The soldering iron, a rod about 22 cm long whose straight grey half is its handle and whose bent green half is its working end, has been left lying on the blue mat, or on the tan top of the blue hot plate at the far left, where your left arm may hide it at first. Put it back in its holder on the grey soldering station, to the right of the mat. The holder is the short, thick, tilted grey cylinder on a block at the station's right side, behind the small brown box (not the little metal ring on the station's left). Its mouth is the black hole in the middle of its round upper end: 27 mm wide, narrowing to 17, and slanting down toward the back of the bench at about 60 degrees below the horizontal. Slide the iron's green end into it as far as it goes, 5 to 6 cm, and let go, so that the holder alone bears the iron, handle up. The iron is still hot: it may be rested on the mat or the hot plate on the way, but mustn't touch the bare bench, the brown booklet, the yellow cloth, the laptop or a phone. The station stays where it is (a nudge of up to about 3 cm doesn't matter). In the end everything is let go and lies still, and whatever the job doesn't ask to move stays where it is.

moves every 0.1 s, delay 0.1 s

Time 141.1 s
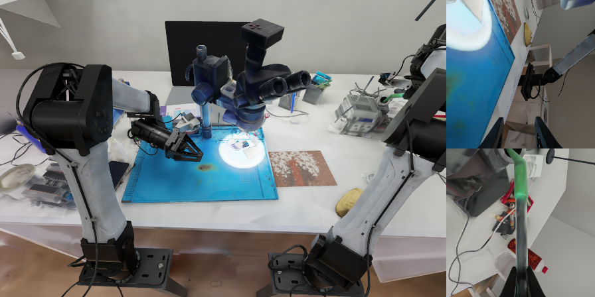C549 R660588379573561529542425551011 L484612337589533470523409467036

R500502499
hold
R500502499
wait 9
R500504500
R500507501
R500508502
R500510503
R500512504
R500513504
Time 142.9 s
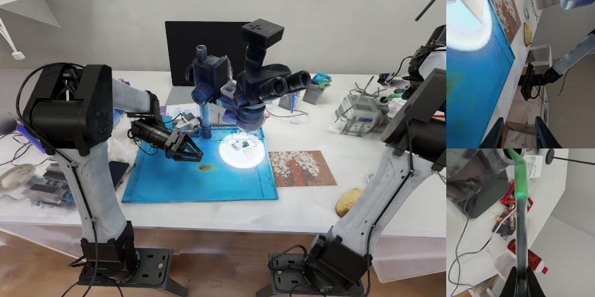C549 R661589380574561530542424550011 L484612337589533470523409467036

R500511502
R500510501
R500509500
R500511501
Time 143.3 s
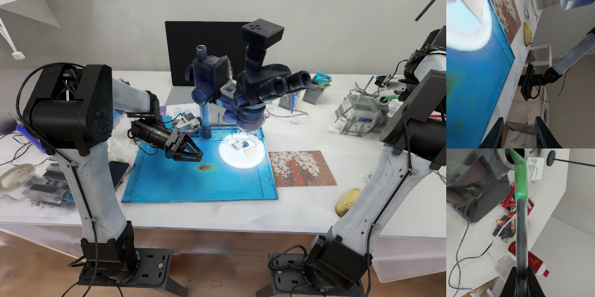C549 R661592382574561530542424550011 L484612337589533470523409467036

R500510501
R500510501
R500510501
R500509500
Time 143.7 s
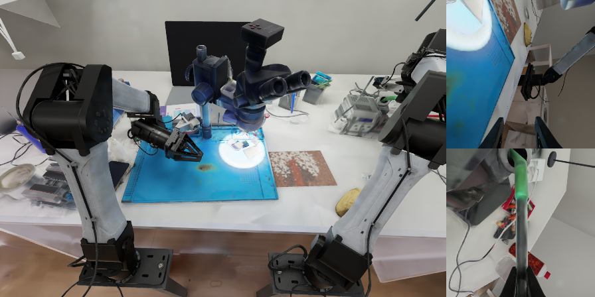C549 R661594383574561530542424550011 L484612337589533470523409467036

R500510501
R500511501
R501509500
R500509500
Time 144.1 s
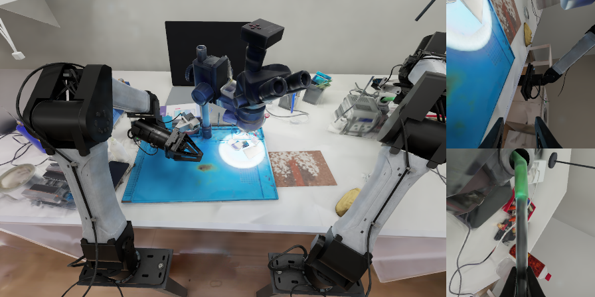C549 R661596384574561530542424550011 L484612337589533470523409467036

R500509500
R500510501
R500511501
R500511501
